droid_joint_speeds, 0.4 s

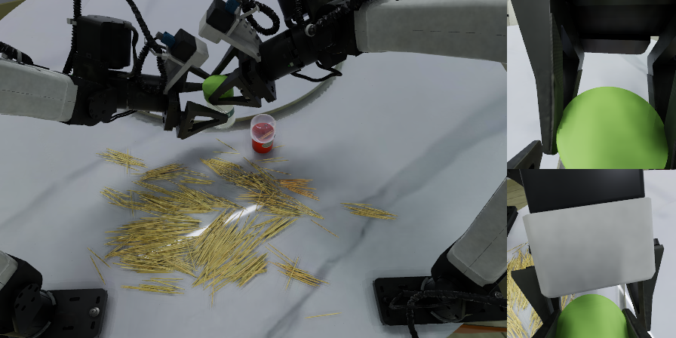R joints 33 102 74 -20 -46 -37, 306 34 179, -2 85 -52, 100 -1 -5, 48. L joints -22 96 45 18 54 27, 313 37 143, 15 -94 -32, -99 -17 1, 80. Camera -86 2 561, 53 -4 -85, -4 -100 3

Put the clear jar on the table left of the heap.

[0.00, 0.01, 0.00, 0.01, -0.01, -0.01, 0.61, 0.00, 0.00, 0.00, 0.00, 0.00, 0.00, 0.15]
